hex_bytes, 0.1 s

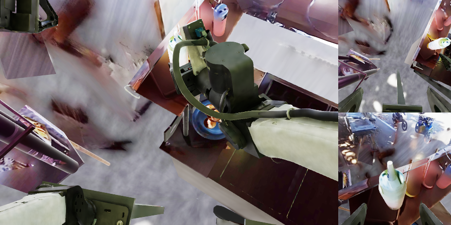R 1 457 314, -42 41 81, 89 0 46, 73. L -237 250 258, 7 88 46, 99 0 -15, 92. Camera 827, -8 92 38, 100 9 0

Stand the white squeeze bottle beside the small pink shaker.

80980083880080080032E800800800800800800000
